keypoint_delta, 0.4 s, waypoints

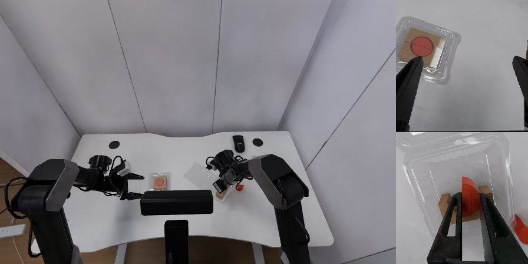R 99 838 413, -19 95 24, 78 0 63, 16. L -227 758 369, 85 50 16, 31 -23 -92, 88. Camera 891, 0 75 66, 100 0 0

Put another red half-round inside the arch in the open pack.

R503503499488500491511500510 L500500500501499496499501504
